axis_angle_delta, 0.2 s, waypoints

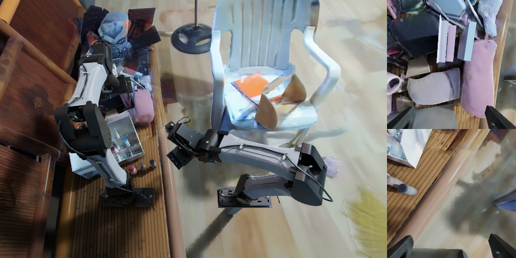R 151 18 140, 38 36 -85, 70 -71 1, 91. L 396 286 179, 32 4 -95, 26 -96 5, 85. Camera -170 -28 856, 50 0 -87, 0 -100 0

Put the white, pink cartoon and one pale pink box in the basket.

right position: 0.0 0.1 0.1; rotation: 0.05 1.00 0.01 0.4; gripper: 9.2
left position: 5.3 0.0 -0.5; rotation: 0.56 -0.48 -0.67 5.4; gripper: 8.6
